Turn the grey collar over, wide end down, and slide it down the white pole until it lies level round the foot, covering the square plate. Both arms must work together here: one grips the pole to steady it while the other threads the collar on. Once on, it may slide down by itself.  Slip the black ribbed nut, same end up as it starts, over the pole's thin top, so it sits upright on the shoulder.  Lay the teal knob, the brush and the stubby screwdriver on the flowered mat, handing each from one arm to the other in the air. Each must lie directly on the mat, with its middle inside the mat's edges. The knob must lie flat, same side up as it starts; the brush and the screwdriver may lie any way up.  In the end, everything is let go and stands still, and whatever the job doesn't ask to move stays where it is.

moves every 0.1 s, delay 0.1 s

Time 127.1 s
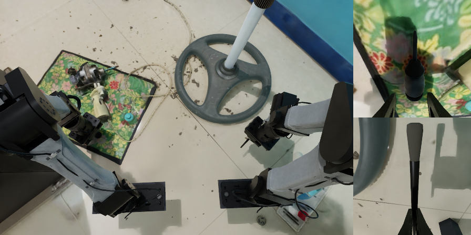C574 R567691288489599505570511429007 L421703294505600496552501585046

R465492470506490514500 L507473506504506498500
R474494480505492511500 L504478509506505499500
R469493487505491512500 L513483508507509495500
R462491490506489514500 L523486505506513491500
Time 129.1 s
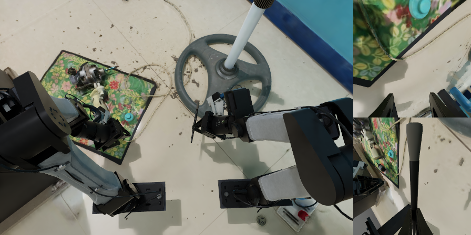C574 R513675295430571511569571486007 L454689287551586498576455547051

R456486511501488516500 L530478512516512486500
R455486510501487516500 L529477518516512485500
R457487509501487515500 L527478522517511486500
R470491503499490511500 L524478535518510486500
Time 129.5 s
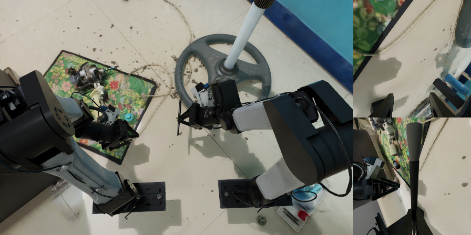C574 R500671300420560506560580499007 L463685287562578498574442535051

R483495498497494507500 L524477543517510486500
R491498495496496505500 L523479544515509486500
R492500496497497504500 L526481543513507485500
R492500496497497503500 L527481542512507485500
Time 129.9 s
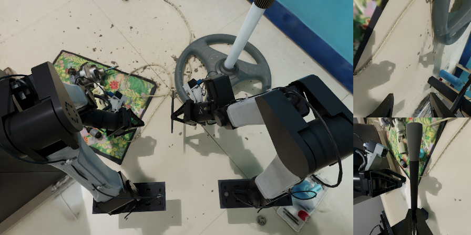C574 R496669301417556503556583502007 L468680298570571500570431521051

R493501496497497503500 L529479544512507485500
R493501496497497503500 L523482534510505488500
R493501496497497503500 L526482531509504487500
R493501496497497503500 L531482530508505486500
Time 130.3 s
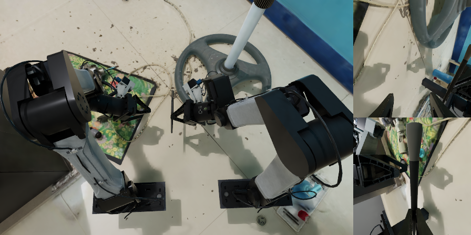C574 R496669301417555503556583502007 L474677309577564500564424511051

R493501496497497503500 L530483529508505487500
R493501497497497503500 L533483523508504488500
R494500498498498502500 L534485516506502490500
R496499499 L528487512505501491500
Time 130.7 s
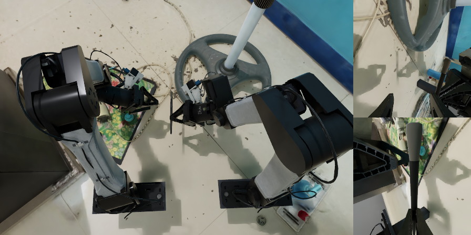C574 R495669301416555501555584501007 L482674315581558498558419505051

R497499500 L527488506503500493500
R498499500 L524489502502499494500
R498499500 L526489497501499494500
R498499500 L520486499501499495500
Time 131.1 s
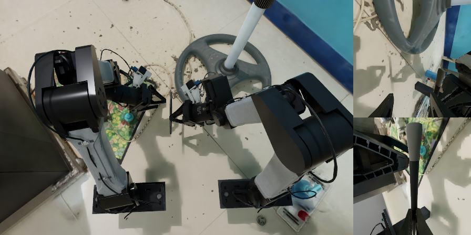C574 R495669300416554501554584500007 L488675316583556498556417503051

R498499500 L517483501503499495500
R498499500 L516483504505499495500
R498499500 L517483502505500495500
R498499500 L519483501504501495500
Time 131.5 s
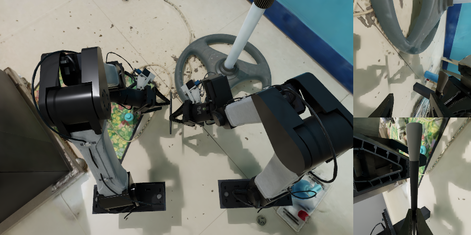C574 R495669300416554501554584500007 L491676315583556498556418505051

R498499500 L521482500504501495500
R498499500 L523480500504501494500
R498499500 L522479500503502492500
R498499500 L520477500503502491500
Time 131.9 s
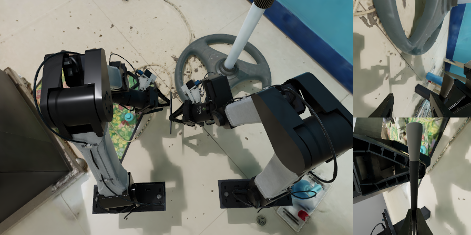C574 R495669300416554501554584500007 L492677315581559499559420506051

R498500500 L520477501505502491500
R498500500 L520477502505502491500
L520476501505503490500
R498499500 L519476501505503490500
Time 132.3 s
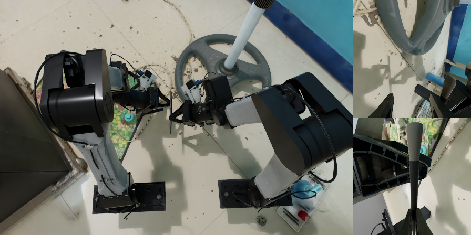C574 R495669301416554501554584500007 L492677315580560499560420507051

L519476502506503490500
R498499500 L519476502506503490500
R498499500 L519476502506503490500
R498499500 L519476502506503490500
L519476502506503490500
L519476502506503490500
L519476502506503490500
L519476502505503490500
L519476502505503490500
L519476502506503490500
L519476502506503490500
L519476502506503490500
L519476502506503490500
L519476502506503490500
L519477502505503489500
L519477501505502489500
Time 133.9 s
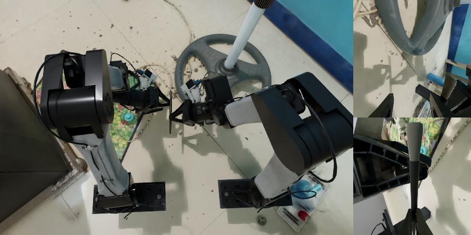C574 R495669301416554501554584500007 L492677315579561499561421506051

L519477501505502489500
L520477500504502489500
L520478501503502488500
L520478500503502488500
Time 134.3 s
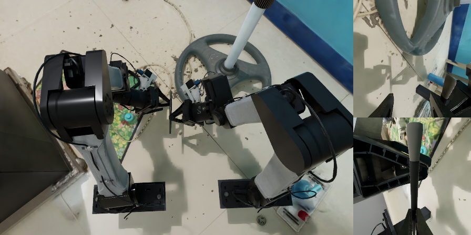C574 R494669301416554501554584500007 L492677315579561500561421506051

L520478501504503488500
L511481501504503488500
L503484501504502488500
L502485502504502488500
R501503501 L499481504505501488500
R503505501 L495479505505501490500
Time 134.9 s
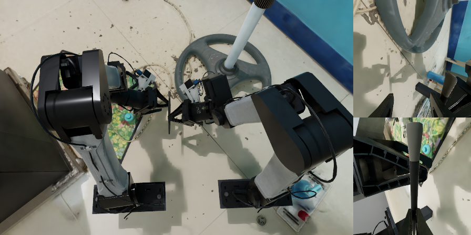C574 R493668300414552499552586501007 L490675313580560498560420505051

R503506500 L500474507505500490500
R504506500500502497500 L506471510507500491500
R504507500500502497500 L507474511507500492500
R505507500500502497500 L507475512507499492500
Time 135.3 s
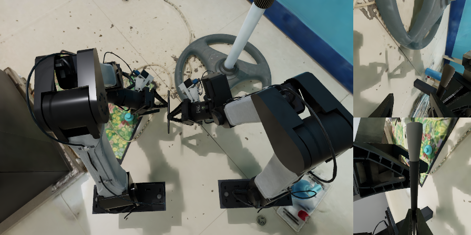C574 R493667301414551499551586502007 L489673312581559495559419506051

R505508499499502496500 L507476511507499492500
R505508499499502496500 L508477511507499491500
R505508499499502496500 L508477511507499491500
R505508499499502496500 L508477511507499491500
R505508499499502496500 L508477511507499491500
R505508499499502496500 L508477511507499491500
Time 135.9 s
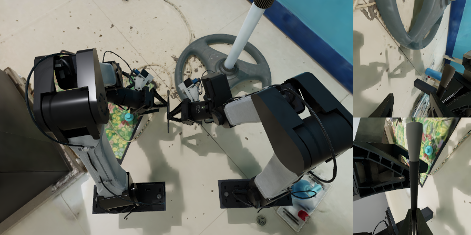C574 R493667301414550499550586503007 L489673312581559495559420506051

R505508499499502496500 L508478510506499491500
R506509498498502496500 L508479509505498491500
R506510497498503496500 L509481508504498490500
R507511496497503495500 L510482507503498490500
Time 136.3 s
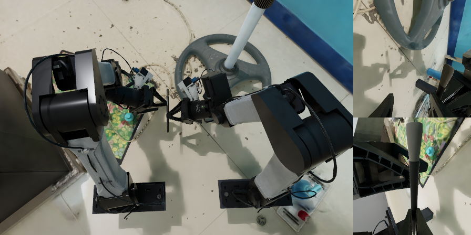C574 R492666302413549499549587505007 L488672313580560496560420503051

R507512496497503495500 L510482507503498490500
R507512496496503495500 L510483506503498490500
R507512496496503495500 L510483506503498490500
R507512496497503495500 L504486503503498490500
R507512496497503495500 L498490500503497490500
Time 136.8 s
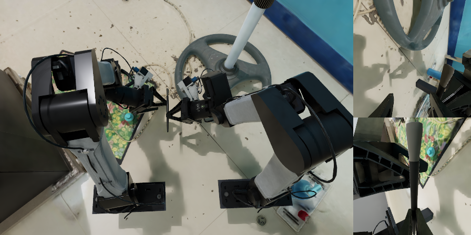C574 R492666302413549499549587505007 L488672313580560496560420502051

R508512496496503495500 L498490501503497490500
R507512496496503495500 L496493501503498492500
R506507496498502497500 L490500499502500497500
R505504497499502497500 L486501501
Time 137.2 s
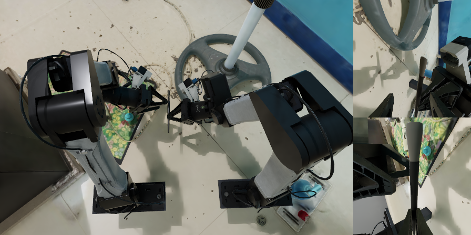C574 R493668301414552499552586503007 L489667313586551499551414502051

R505504497498502498500 L487501504
R505504497498502498500 L494500505501500503500
R505503496498502498500 L499498506500500503500
R504503496498502498500 L499500505499500504500
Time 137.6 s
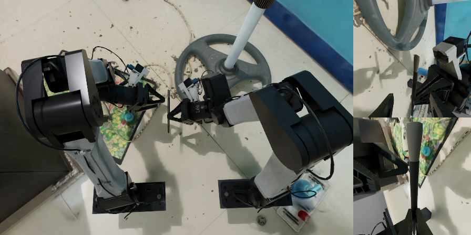C574 R493668301415552500552585503007 L487664314587550500550413500051

R505503497498502498500 L498503503498499504500
R505503496 L497507500498500503500
R505503497 L497509499497500503500
R505503497 L497509499498500503500
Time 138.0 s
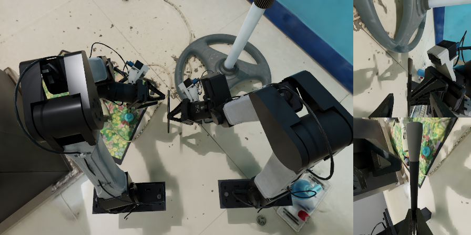C574 R493668301415552499552585503007 L487662315587550501550413500051

R505503497 L496509499498500503500
R505503497 L496509499498500503500
R505503497 L496510499498500504500
R505503496 L496510499498500504500
R504502497 L496510499498500504500
R503501497 L496510499498500504500
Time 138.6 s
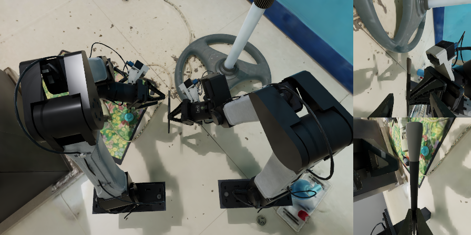C574 R493669301415553500553585502007 L487662315587550501550413500051

R503500498 L496510499498500504500
R503500498 L497509498497500503500
R502500498 L497509498498501503500
R502500498 L498507498
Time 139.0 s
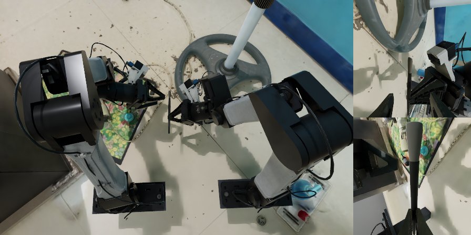C574 R493669301415553500553585502007 L487663315586551501551414501051

R503500498 L498507498
R502500498 L498507498
R502500498 L498506499
R502500498 L498506499
R502500498 L498506499
R502500498 L498506499
R502499499 L498506499
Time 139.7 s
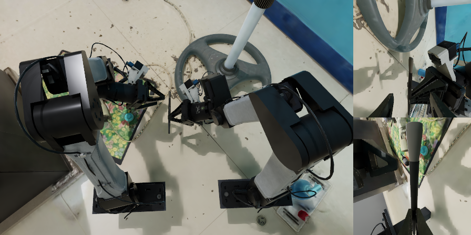C574 R494669301416554500554584501007 L487663315586551500551414501051

R502499500 L498506499
R501498500 L498506499
R500498500 L498506499
R500498500 L499506499
R500497501 L499505499
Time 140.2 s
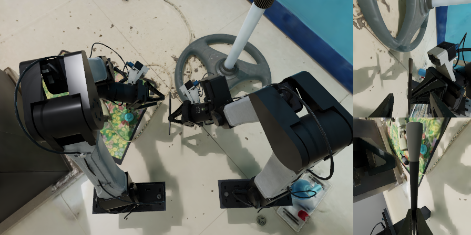C574 R494670300416554499554584500007 L487663315585552500552415501051

R501498501 L499504499
R500498501 L500504499
R500498501 L507509500
R500498501 L514513500
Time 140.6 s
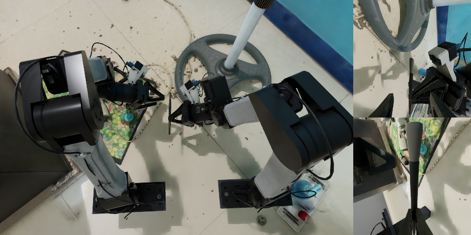C574 R494670300416554499554584500007 L487664316585553501553415499051

R501498501 L514512496496500499500
R500498501 L516513489492499498500
R500498501 L515514490493498498500
R500498501 L516514489493498498500
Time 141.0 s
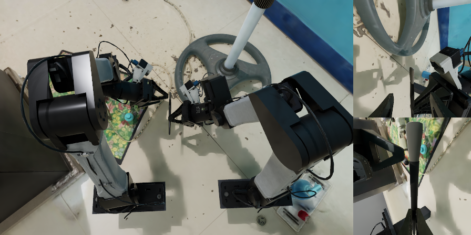C574 R494670300416554499554584500007 L490666318584554502554416496051

R500498501 L513510489492498497500
R500497501 L511509489492498497500
R501497501 L510509491493498497500
R501498501 L512510490493499497500
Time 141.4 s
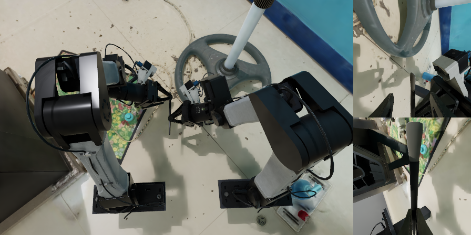C574 R494670300416554499554584500007 L493668318584555502555416497051

R500498501 L512510489493499497500
R500497501 L512510489494499497500
R500497501 L511509489494499497500
R500497501 L508507489493499497500
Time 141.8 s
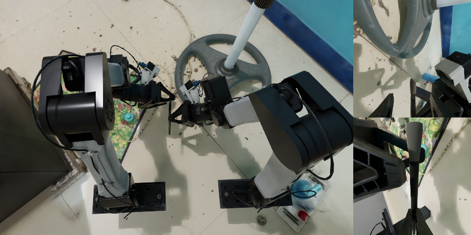C574 R494670300416554499554584500007 L495670318583555502555417497051

R500497501 L506506489493499497500
R500497501 L505505490494499497500
R500497501 L504505490495499497500
R500497501 L504505490495500497500
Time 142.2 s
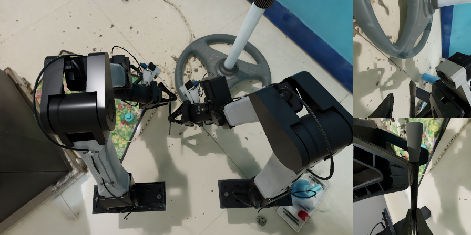C574 R494670300416554499554584500007 L496670317583555501555417498051

R500497501 L504505490495500497500
R500497502 L504505490495500497500
R500498501 L504504490495500497500
L504504490496500497500
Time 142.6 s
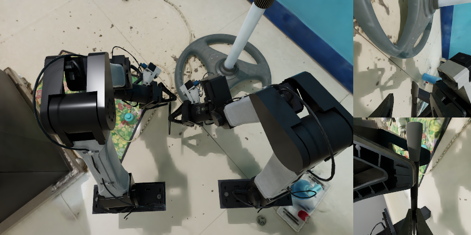C574 R494669300416554500554584501007 L496670317583555501555417499051

L504504491496500497500
L504504490495500497500
L504504490495500497500
L504504490496500497500
L504504491496500497500
L504504490495500497500
L504504490495500497500
L504504490496500497500
L504504491496500497500
L504504490495500497500
L504504490495500497500
L504504490496500497500
L504504491496500497500
L504504490495500497500
L504504490495500497500
L504504490496500497500
L504504491496500497494
L504504490495500497494
L504504490495500497488
L504504490496500497488
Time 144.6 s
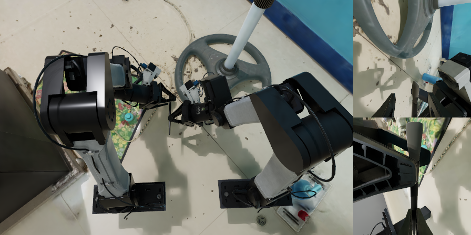C574 R494669300416554500554584501007 L496670317583555501555417499044

L504504491496500497488
L504504490495500497488
L504504490495500497488
L504504490496500497488
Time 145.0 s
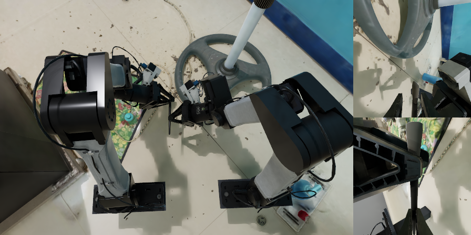C574 R494669300416554500554584501007 L496670317583555501555417499025

L504504491496500497488
L504504490495500497490
L504504490495500497493
L503506490495500498495
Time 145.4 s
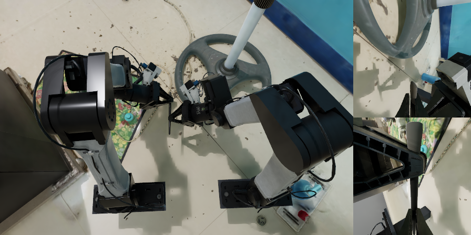C574 R494669300416554500554584501007 L497670317584554501554416498008

L503506491496500498495
L503506491496500498495
L503506490495500498495
L503506490495499498504
L503506490495499498500
L503506490495499498500
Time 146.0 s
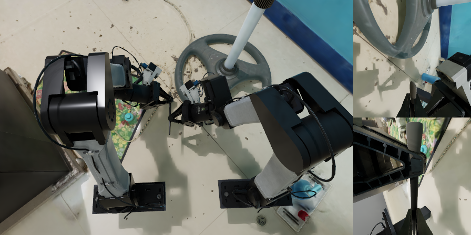C574 R494669300416554500554584501007 L497670317584554501554416498007

L503506490495499498500
L503506490495499498500
L503506490495499498500
L503506490495499498500
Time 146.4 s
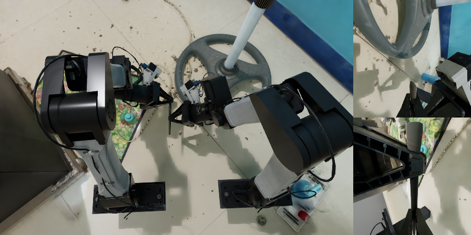C574 R494669300416554500554584501007 L497670317584554502554416498007

L503506490494499498500
L503506490494499498500
L503506490494499498500
R500499500500500501526 L503506490494499498500
R499499500500500501526 L503506490494499498500
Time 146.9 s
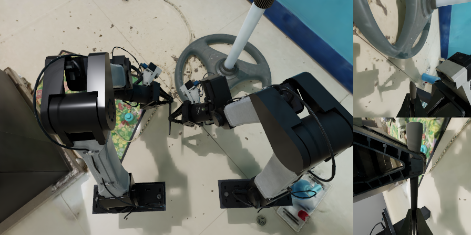C574 R494669300416554500554584501012 L497670317584554502554416498007

R500499500500500500515 L503506490495500498500
L503505492496500498500
L502502495
L502500496
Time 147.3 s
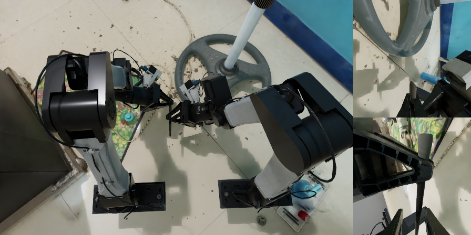C574 R494669300415553500553585502031 L497671316584554500554416501007

R501501500 L502500496
R502500500 L502500496
R508496501 L502500496
R514491502 L502500496
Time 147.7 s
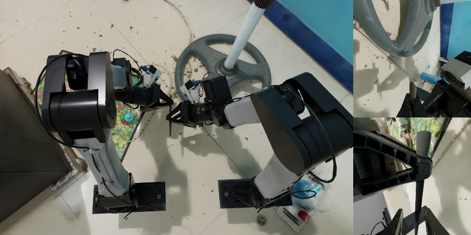C574 R494669299416554499554584500031 L497671316585553500553415501007

R524484503 L500501496498499500500
R530478503504499502500 L497503496498497502500
R533475501506498503500 L491505495496494504500
R533474500508497503500 L486506496495491507500
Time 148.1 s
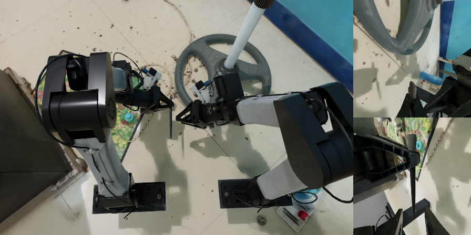C574 R504665298417556498556583494031 L497672314585553500553415504007

R526476502509496503500 L484504498496491508500
R526476502511496503500 L479503500496489511500
R528476500511496503500 L475503502497487513500
R530476499511497503500 L473504501497486513500
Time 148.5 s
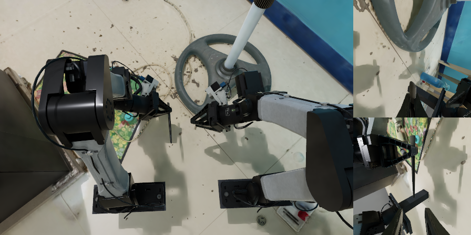C574 R515658293417555496555583491031 L495675310582557502556419515007

R531476500512496502500 L472505499495485514500
R532477499513496502500 L471506498494485514500
R533478499514496501500 L471506499495485514500
R523487503514495500500 L467508498494483516500
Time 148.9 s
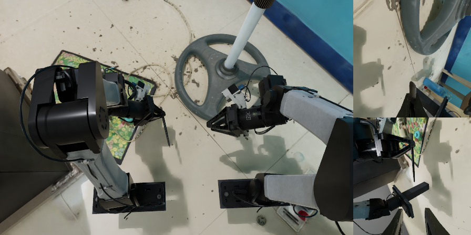C574 R525651289415553497553584490031 L489678307575566507562426528007

R512495508513495499500 L464510496492481518500
R505499508509496498500 L461511495491479519500
R504500506505498498500 L460512494491479520500
R504500505503499498500 L458513494490478521500
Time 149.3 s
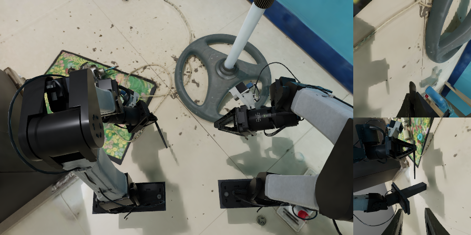C574 R529648289414552499552586500031 L481682303564576511565439546007

R504500506 L458513493490478521500
R504500506 L456513493490478521500
R504500506 L455512492490477521500
R504500506 L450511491491478521500
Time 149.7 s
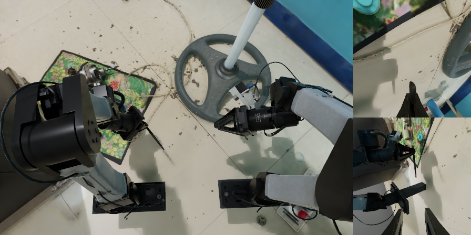C574 R529648289415552499552585501031 L471688298547588511562459567007

R504500506 L446510490492479521500
R503500504 L454507493494484518500
R501500502 L454506492495486517500
L452506489495487516500
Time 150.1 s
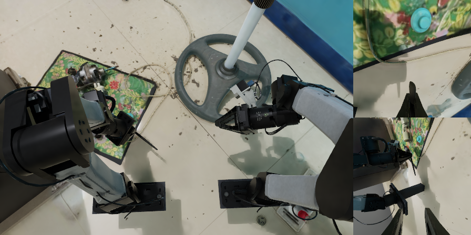C574 R530648290415553500553585503031 L461690295534593510554472579007

L446507486494486516500
L446508483492487516500
L446510482491488516500
L445509483492489516500
